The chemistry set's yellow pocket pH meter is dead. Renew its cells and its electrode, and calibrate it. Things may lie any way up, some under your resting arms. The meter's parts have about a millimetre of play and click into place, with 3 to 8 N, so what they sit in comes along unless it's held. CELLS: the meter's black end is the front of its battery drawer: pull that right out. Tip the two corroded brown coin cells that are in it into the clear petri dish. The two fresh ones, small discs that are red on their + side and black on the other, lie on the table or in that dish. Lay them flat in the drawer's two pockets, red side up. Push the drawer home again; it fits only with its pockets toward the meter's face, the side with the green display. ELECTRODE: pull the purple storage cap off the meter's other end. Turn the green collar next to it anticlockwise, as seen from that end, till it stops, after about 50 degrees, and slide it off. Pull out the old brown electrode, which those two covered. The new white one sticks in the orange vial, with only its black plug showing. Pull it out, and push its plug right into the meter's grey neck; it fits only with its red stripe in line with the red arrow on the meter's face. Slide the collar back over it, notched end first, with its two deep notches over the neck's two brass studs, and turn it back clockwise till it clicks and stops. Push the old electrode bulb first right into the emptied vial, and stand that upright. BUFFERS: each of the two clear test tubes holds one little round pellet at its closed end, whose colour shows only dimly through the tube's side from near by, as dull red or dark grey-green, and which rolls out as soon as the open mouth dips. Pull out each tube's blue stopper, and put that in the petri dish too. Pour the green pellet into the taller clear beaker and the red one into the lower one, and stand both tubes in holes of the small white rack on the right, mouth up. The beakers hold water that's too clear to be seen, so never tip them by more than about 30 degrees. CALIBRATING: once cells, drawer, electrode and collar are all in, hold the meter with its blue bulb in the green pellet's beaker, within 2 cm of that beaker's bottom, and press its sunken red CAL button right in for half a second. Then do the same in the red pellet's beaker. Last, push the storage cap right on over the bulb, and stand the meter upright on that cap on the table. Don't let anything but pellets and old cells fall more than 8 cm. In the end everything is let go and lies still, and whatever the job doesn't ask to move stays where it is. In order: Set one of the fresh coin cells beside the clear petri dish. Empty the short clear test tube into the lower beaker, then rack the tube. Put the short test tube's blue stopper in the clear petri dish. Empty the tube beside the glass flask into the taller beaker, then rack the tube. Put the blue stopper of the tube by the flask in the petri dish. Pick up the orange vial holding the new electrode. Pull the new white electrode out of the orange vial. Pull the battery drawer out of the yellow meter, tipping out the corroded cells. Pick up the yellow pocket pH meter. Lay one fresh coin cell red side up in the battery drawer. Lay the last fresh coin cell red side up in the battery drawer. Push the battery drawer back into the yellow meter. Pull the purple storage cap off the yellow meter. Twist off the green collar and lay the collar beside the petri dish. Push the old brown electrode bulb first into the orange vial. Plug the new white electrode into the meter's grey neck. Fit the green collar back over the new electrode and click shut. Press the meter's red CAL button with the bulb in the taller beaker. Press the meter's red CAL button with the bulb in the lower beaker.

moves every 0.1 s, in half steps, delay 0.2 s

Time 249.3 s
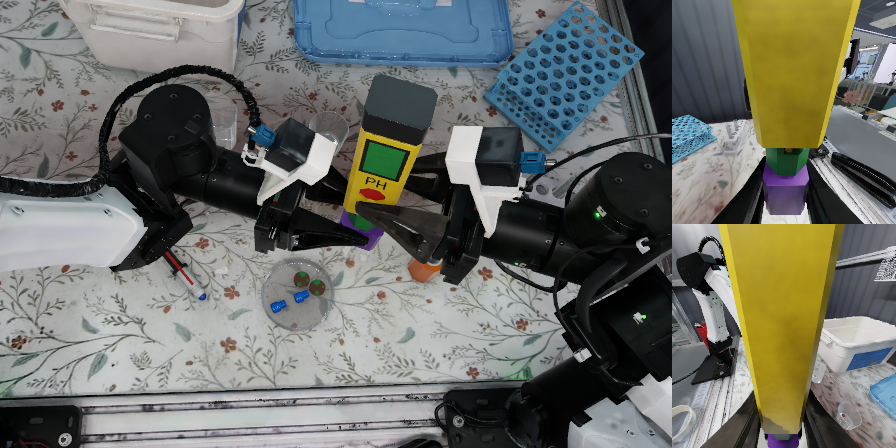C569 R519608298404506527527503596035 L524624295596499472472496404033

R499458497520498510490 L492586485474502525490
R499456497520498510490 L490586484474502525490
R500454496521498511490 L490584484472502524490
R500454496521498511490 L490582484472502524490
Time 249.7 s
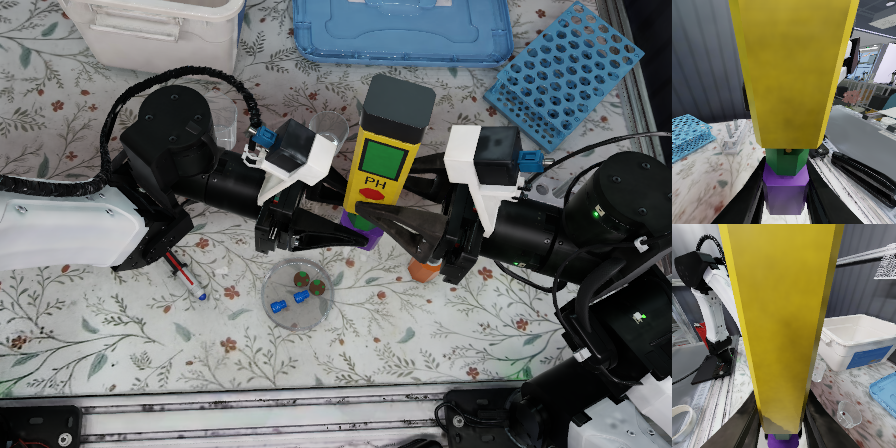C569 R519608298404507527527504596035 L524625296596499472472496404033

R500454496521498511490 L490582484472502524490
R500470496514498507490 L491562487479502521490
R497510501 L492530489490502511490
R496538507486500493490 L496514491495500506490
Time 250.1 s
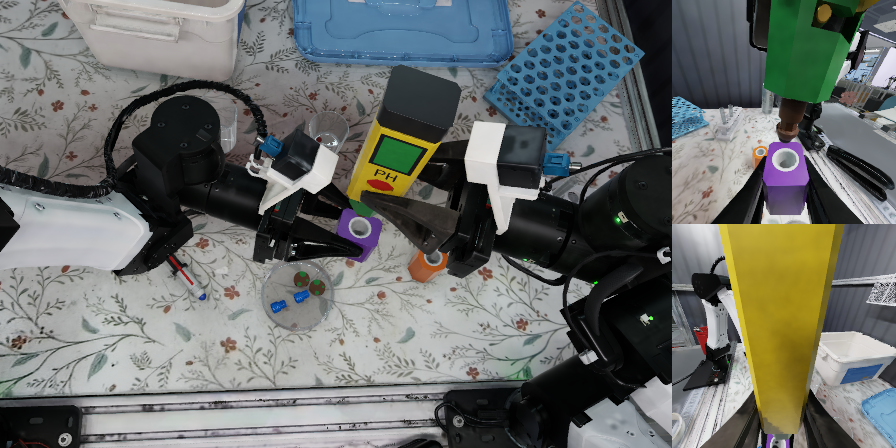C569 R519601298404499527527495596035 L524632295596503472473487405033

R498542508484502492490 L496506494
R499538506486502493490 L498498495
R499536506486502493490 L500494500
R500532504487502494490 L500492500
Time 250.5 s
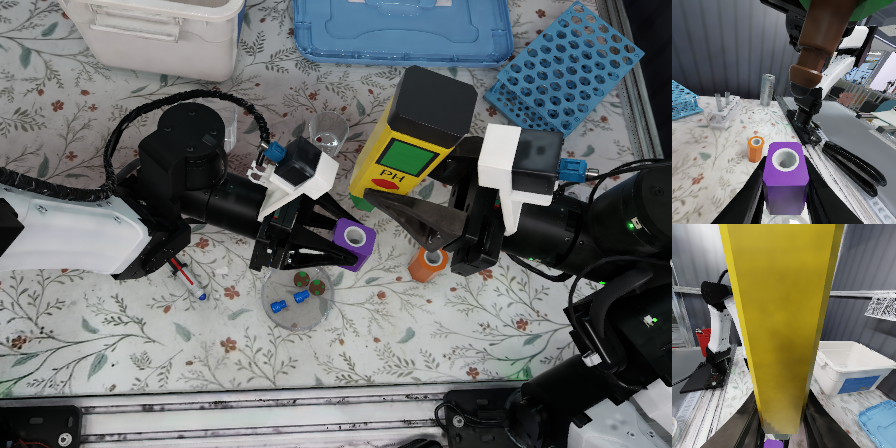C569 R519597296403494525526490596035 L523637294596508472474479406033

R500524504491502496490 L500492500
R501512503 L500492500
R501502503 L500492500
R501496503 L500492500
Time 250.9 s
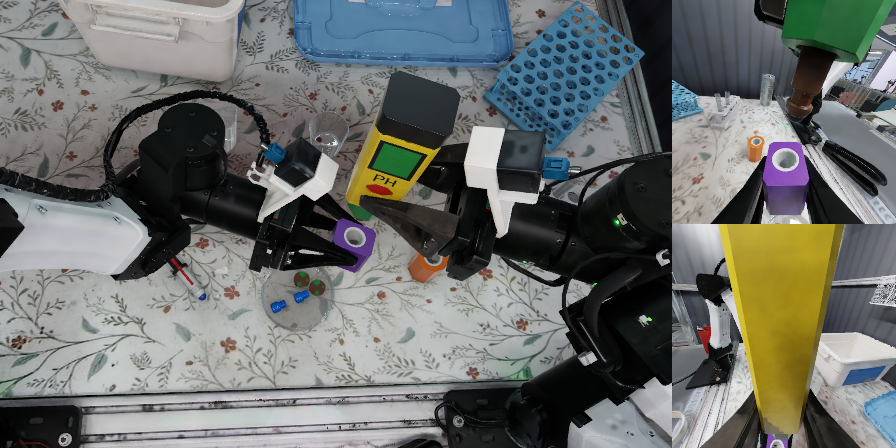C569 R519601297403499525525495597035 L523637294596508472474479406033

R501496503 L500492500
R501496503 L500494500
R502496501 L500494500
R500496500
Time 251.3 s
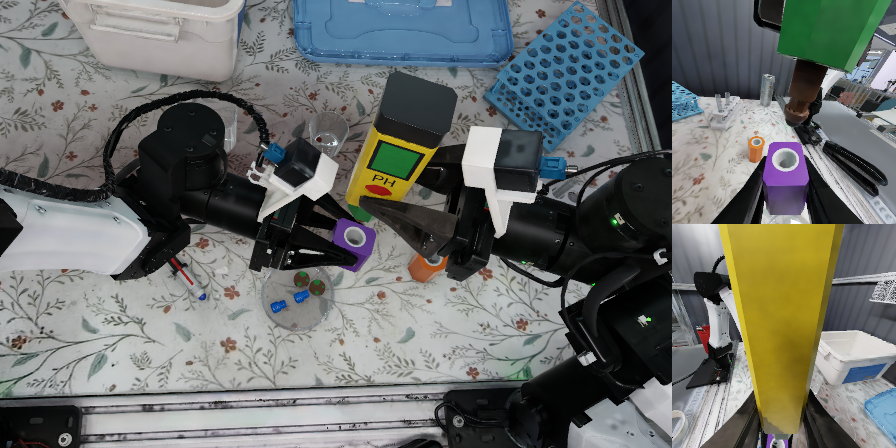C569 R519602297403499526526496597035 L523636294596507472474480406033

R500496500
hold
hold
hold
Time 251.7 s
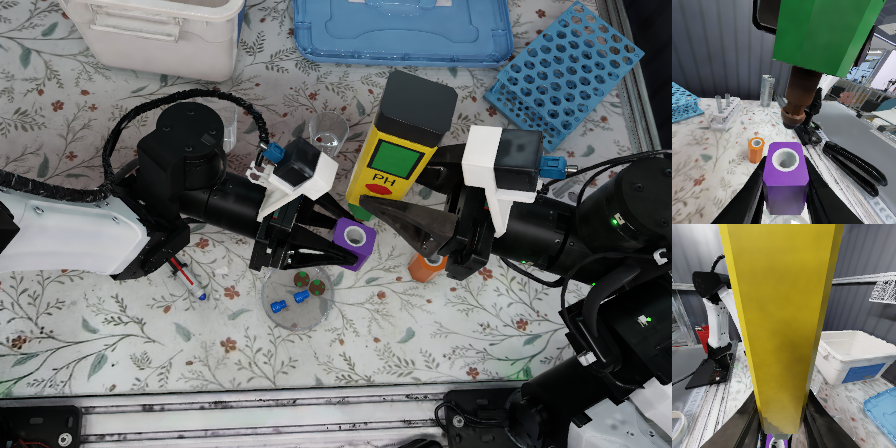C569 R519602297403499526526496596035 L523636294596507472474480405033

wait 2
L481522511502494501490
L463544520504486502490
L459550524503484504490
L446548538504478504490
L438548543506476505490
L427552544505472507490
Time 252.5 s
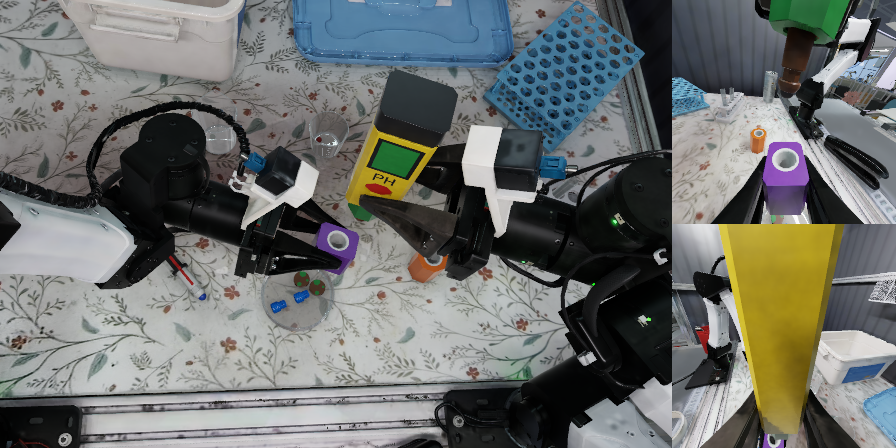C569 R519602297403499526526496596035 L518640294597508477479481404034

L421540546508470506490
L420526545508470506490
L418514544511470505490
L418504544513470504490
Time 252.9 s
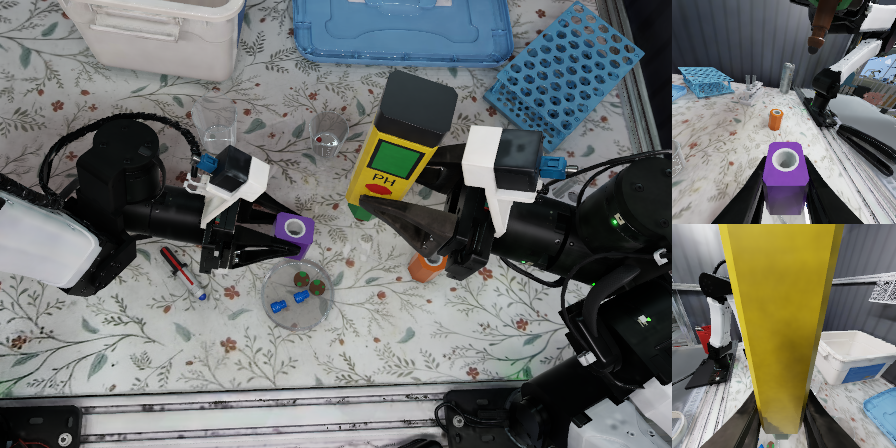C569 R519602297403499526526495596035 L506647300599513492494482402034

L417508541510470507490
L416512539506470510490
L414518538502470510490
L413522535502472510490
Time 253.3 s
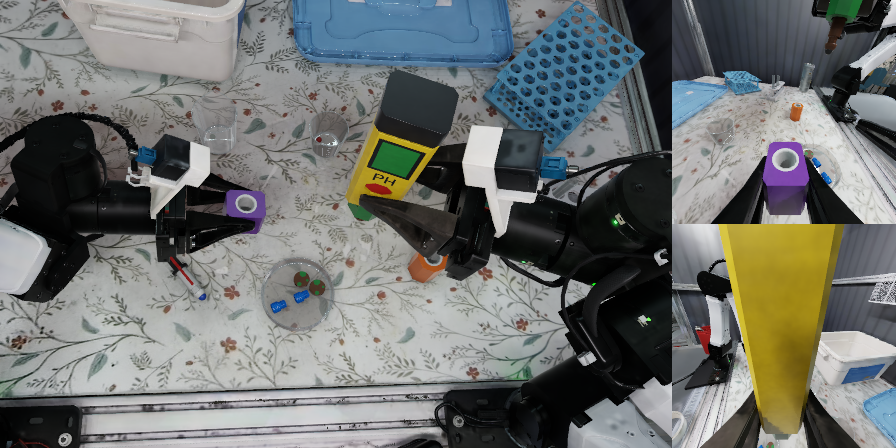C569 R519602297403499526526495596035 L493646307599514510511490401034

L414528533497472510490
L416538530497474510490
L417542528498474508490
L420548525498476508490
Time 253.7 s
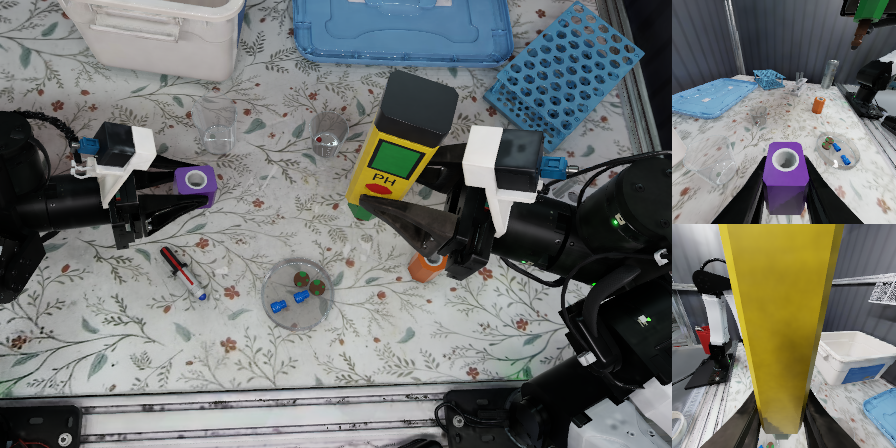C569 R519602297403499526526495596035 L479647314595517528529496404034

L429558521497480505490
L443562516498484504490
L454558511499488502490
L465540507504492502490
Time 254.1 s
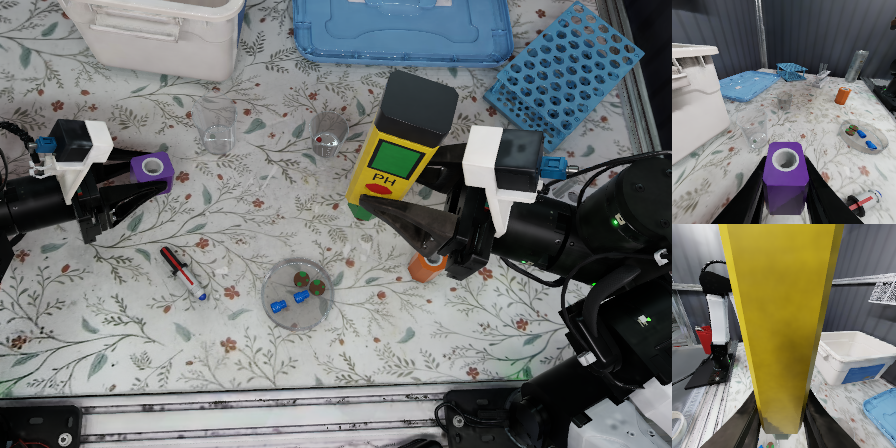C569 R519602297403499526526495596035 L466653320588520542544498410034

L479530505504496500490
L491530500
L496534496
L496530496
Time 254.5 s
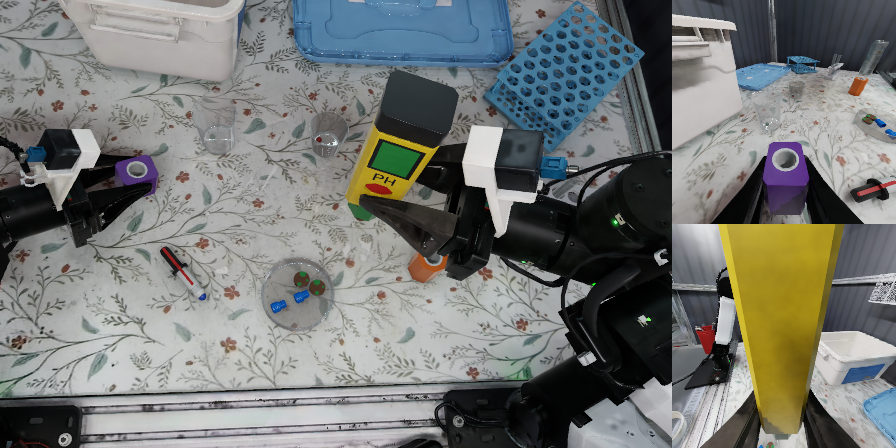C569 R519602297403499526526495596035 L461659321585521548549500413034

L497524496
L497520496
L496522496
L496524496
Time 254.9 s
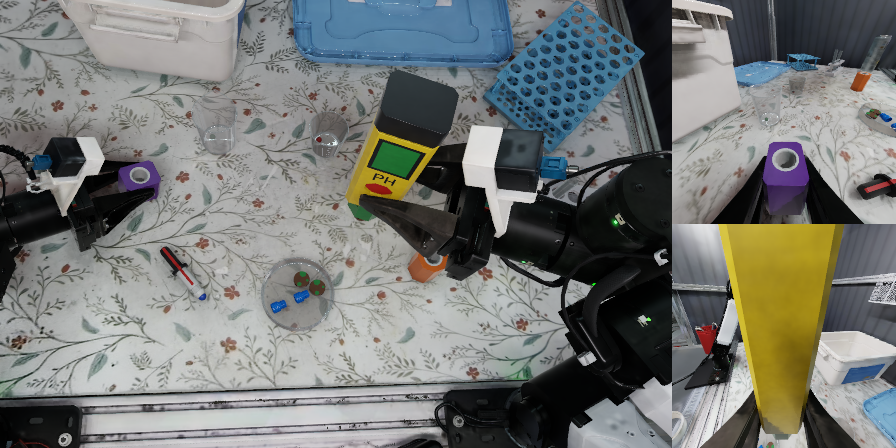C569 R519602297403499526526495596035 L461663321585521548549500413034

L496524496
L497520496
L497516496
L496514498
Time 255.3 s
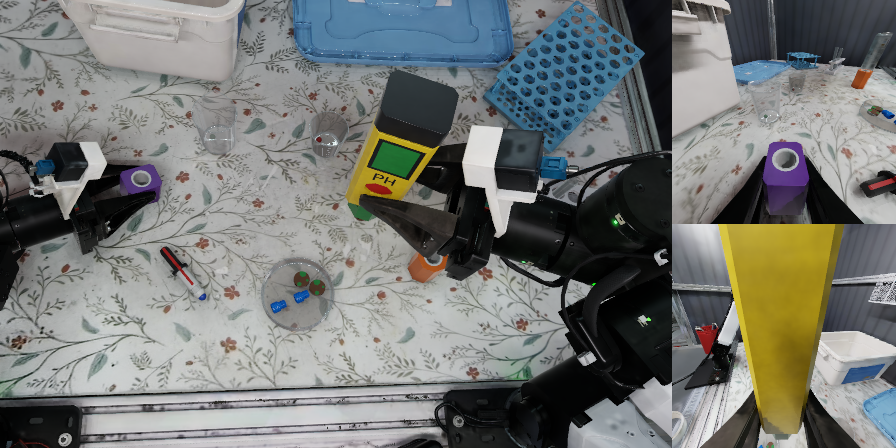C569 R519602297403499526526495596035 L461665321585521548549501413034

L497514496
L497514496495502497490
L496514496494502499490
L497512496495502497490
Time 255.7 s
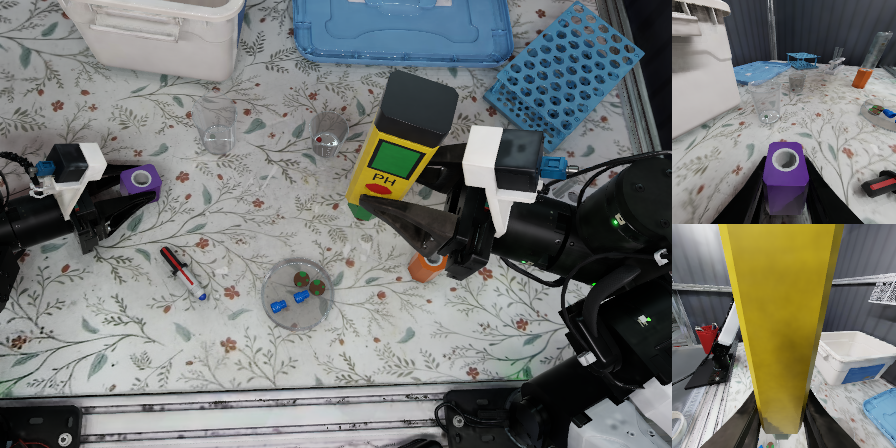C569 R519602297403499526526495596035 L461665321585520548549502413034

L499506497
L500506496
L500502496
L500502496
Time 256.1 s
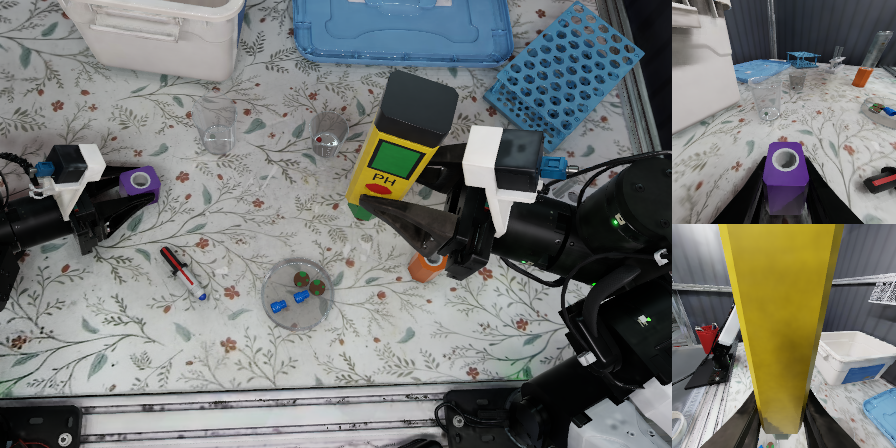C569 R519602297403499526526495596035 L461666321586520548548501413034

L501504498
L501504498
L501504498
hold
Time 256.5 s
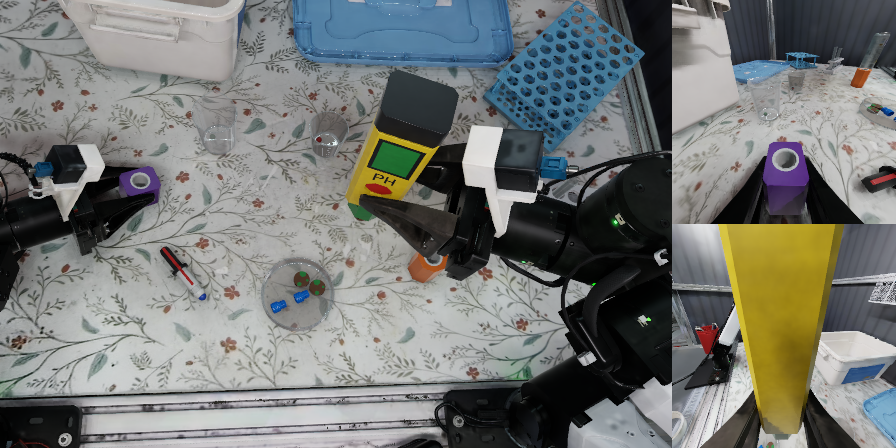C569 R519602297403499526526495596035 L461666321586520547548500412034

hold
L501502498497500501525
L501502498497500501525
L501502498497500501522
hold
L499496502
L498494504
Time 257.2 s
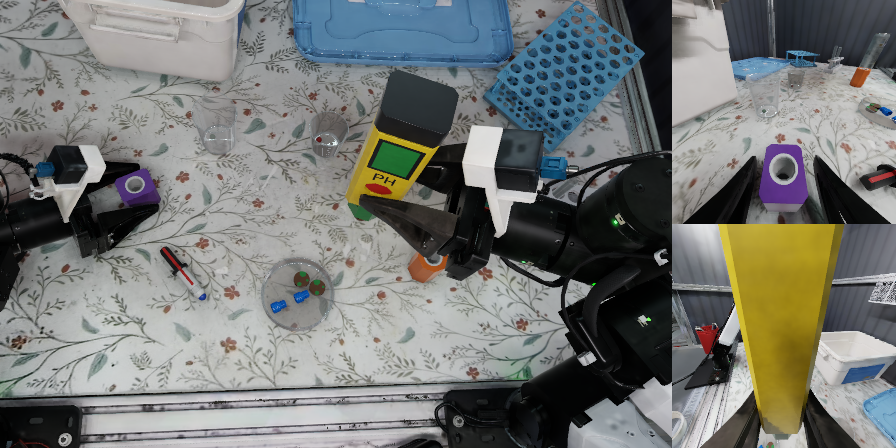C569 R519602297403499526526495596035 L461667321586521546548497412057

L500494504
R499502502487506507490 L483478494
R496502504476514513490 L465464485
R495506506463520520490 L464444473500500500500
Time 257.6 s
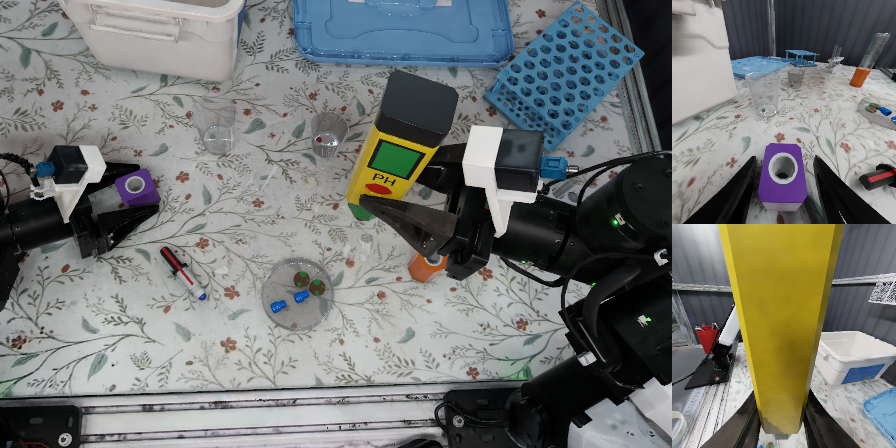C569 R519602297404499526526496596035 L461667320586522546548497412057

R496512512457524523490 L477442462492502498500
R503514517457526523490 L508444453482504496500
R505510522462526523490 L525450450472502493500
R505506521466524523490 L532458453468500493500
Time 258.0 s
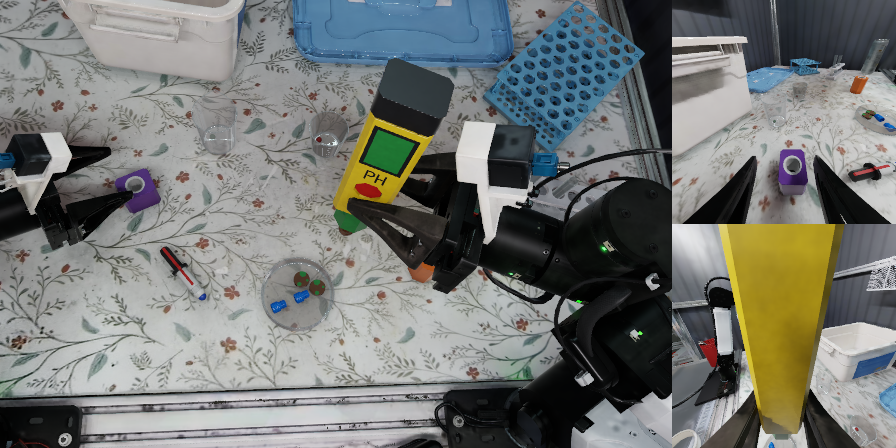C569 R517602296405496531531512594035 L455654320584519550550505414057

R506504519471522523490 L535458457464496491500
R505502516474520525490 L534460463462492492500
R508498515476520526490 L529460468459488493500
R507494513475518528490 L529458472458486495500
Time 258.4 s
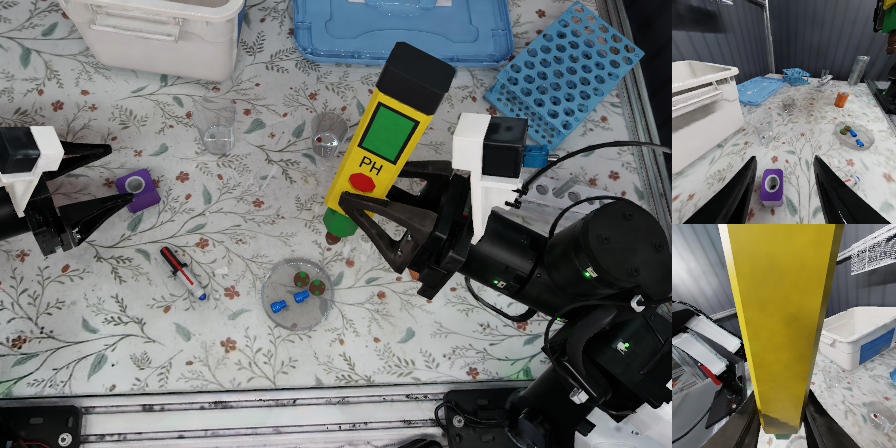C569 R516604297409495541537532587035 L460641313586518547548502412057

R507492513477518529490 L529452478458486495500
R507492513477518529490 L529446481460484496500
R509494513484514523490 L515470492466484496500
R509496513484514523490 L516472490468484497500
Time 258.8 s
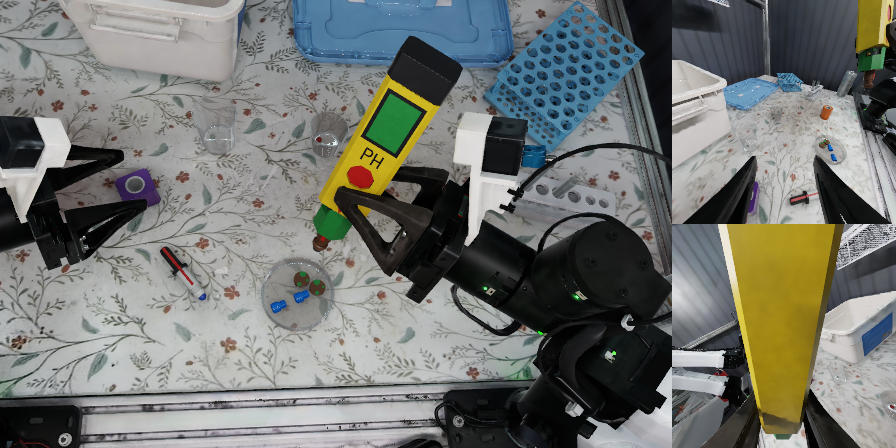C569 R515605297412491547538547580035 L466630307586521546548491413057

R509496513483514525490 L519464489468482497500
R505498507480514526490 L531442482470484498500
R507496508487512522490 L517448493480484499500
R509494509486512524490 L516452495479482498500
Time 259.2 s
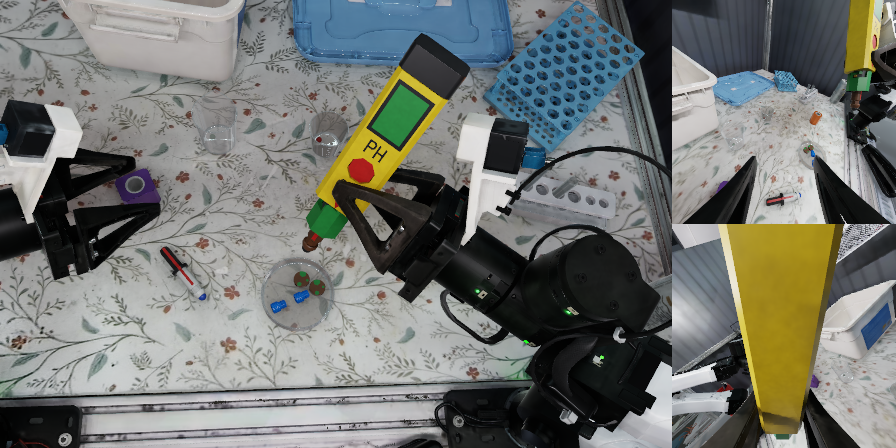C569 R515605298416489553538558572035 L471624303586525545550479416057

R510492512485514526490 L522456491474482498500
R507494508481512529490 L534442481474482498500
R508494506487510522490 L521448493484482496500
R512494508486510524490 L518450495482478496500
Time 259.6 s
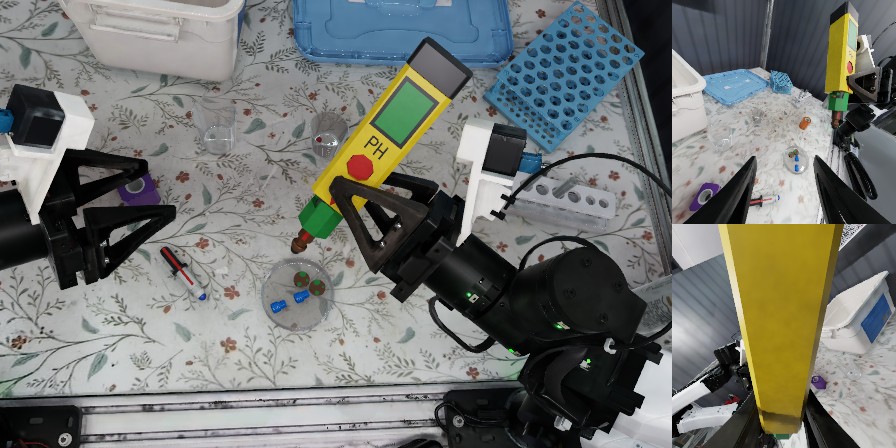C569 R514606298419486557535567565035 L477615298585529544552471419057

R510494507485510526490 L521452493479476496500
R506498505481510529490 L537434480478478496500
R509500504487510522490 L525444495484480496500
R511496505488510525490 L522454500480474495500
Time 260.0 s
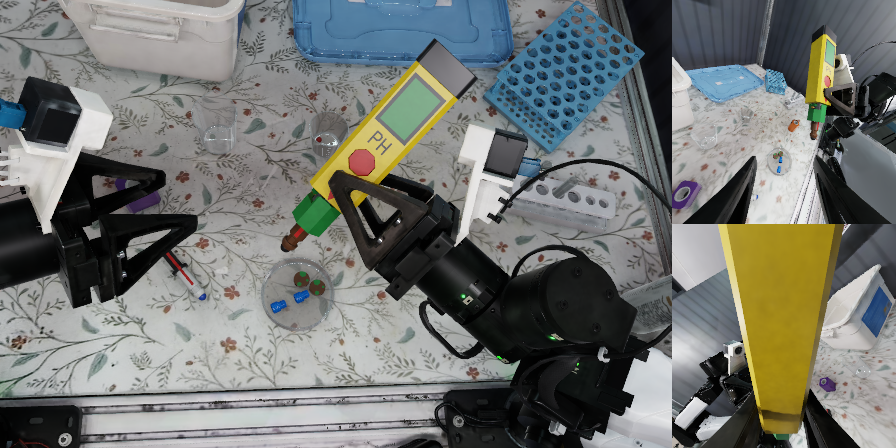C569 R514605299423484562530576558035 L483607292585531543553463423057

R513494506488510525490 L525464499478472496500
R509496504486508524490 L536456487478478496500
R509498504487508522490 L530450493483476494500
R512498504492506516490 L511462510489476495500
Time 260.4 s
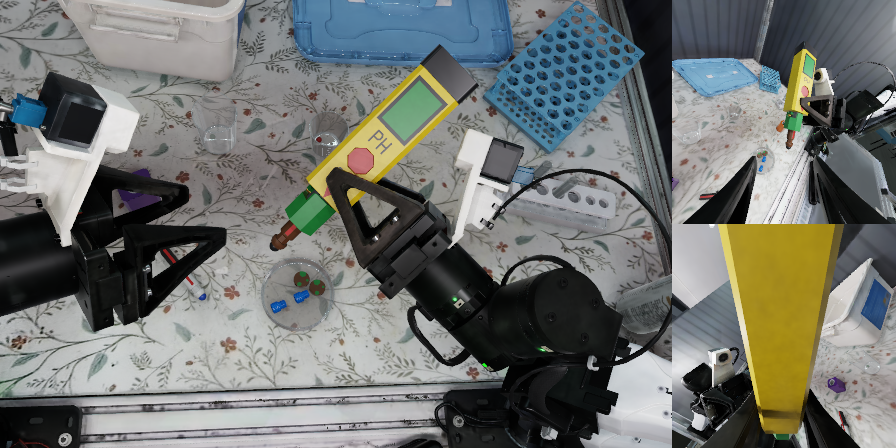C569 R513605299427482566524583550035 L489601287584535542554455429057

R509502504487508522490 L500478518494478495500
R507504504480508530490 L494486521497482496500
R504506502474508539490 L497484519500486496500
R509504504470510543490 L498482517503490495500
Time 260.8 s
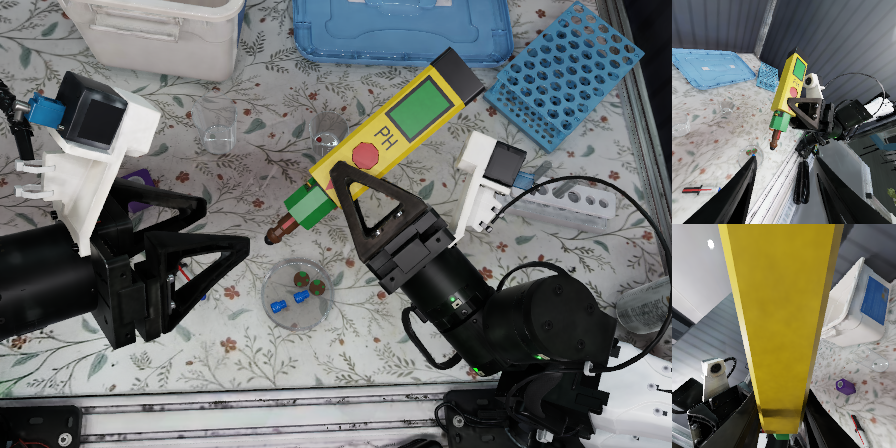C569 R513605299431479570517588543035 L492597285582538544558450435057

R514496507470512547490 L501480516504492496500
R516494508471514550490 L503480513504494496500
R513496509471514548490 L502480510504496496500
R512496508471512550490 L502486505503498495500
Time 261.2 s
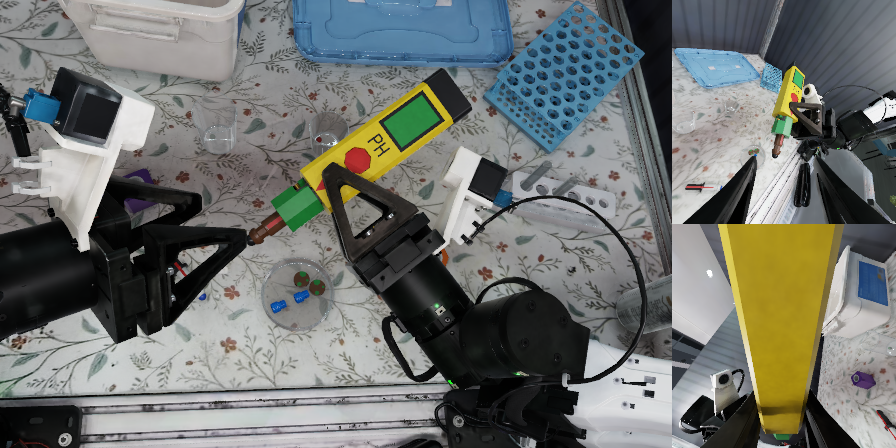C569 R511607299438479575502596529035 L491597286580538546560450437057

R513490509471512550490 L503490504
R512486508470512552490 L504490502
R509484509471510550490 L503494499
R505488507471510550490 L501496498
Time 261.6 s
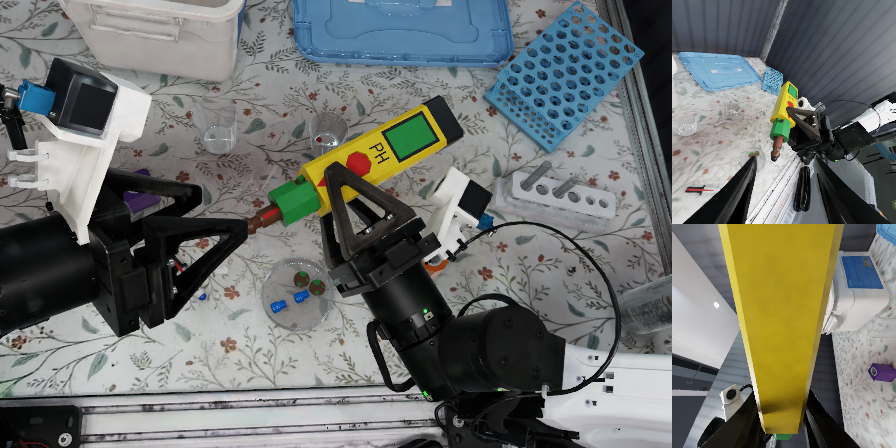C569 R511608299447479582483598514035 L491596287580537548560450438057

R505496507480508535490 L508502502
R504500504488504519490 L511504505
R505500503496502509490 L516508508
L518512509
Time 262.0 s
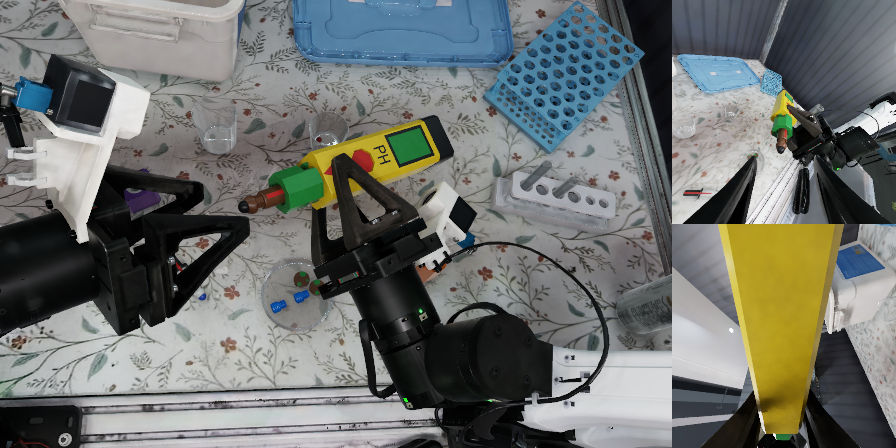C569 R511607300456479587462592503035 L492595287580535548560450438057

L519512507
L517512506
R496502498 L511510505
R496502498 L505510503
